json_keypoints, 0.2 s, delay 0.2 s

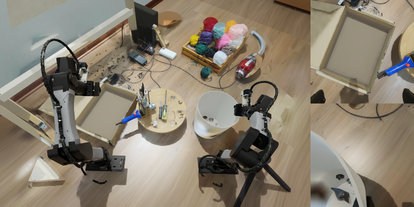R 307 -434 240, 67 9 -74, -1 -99 -12, 8. L 278 354 432, 48 -1 -88, 0 -100 1, 93. Camera -169 21 1076, 51 2 -86, 2 -100 -1
{"right": {"points": [227.0, -444.1, 328.8, 307.3, -419.7, 241.8, 307.1, -447.9, 238.4]}, "left": {"points": [220.9, 355.1, 538.0, 278.1, 297.3, 433.1, 277.8, 410.5, 431.8]}}

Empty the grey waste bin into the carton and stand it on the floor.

{"right": {"points": [227.5, -440.5, 373.4, 312.6, -416.0, 291.8, 312.7, -435.7, 288.4]}}
